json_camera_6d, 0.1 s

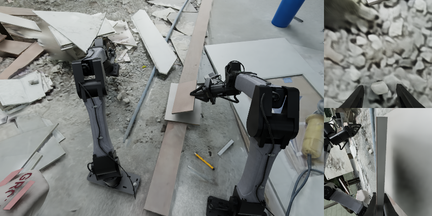R 141 -61 792, -85 10 51, 45 65 62, 9. L -279 -192 1012, 5 20 98, 99 8 -6, 50. Camera 709, -1 -59 -80
{"right": {"position": [0.141, -0.061, 0.792], "rotation": [0.269, -0.755, 0.597, 0.447, 0.647, 0.617], "gripper": 0.009}, "left": {"position": [-0.279, -0.192, 1.012], "rotation": [0.089, -0.977, 0.194, 0.995, 0.078, -0.064], "gripper": 0.050}}

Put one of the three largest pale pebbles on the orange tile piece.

{"right": {"position": [0.116, -0.049, 0.785], "rotation": [0.304, -0.775, 0.554, 0.502, 0.624, 0.599], "gripper": 0.000}, "left": {"position": [-0.278, -0.176, 1.025], "rotation": [0.088, -0.971, 0.223, 0.995, 0.074, -0.068], "gripper": 0.050}}
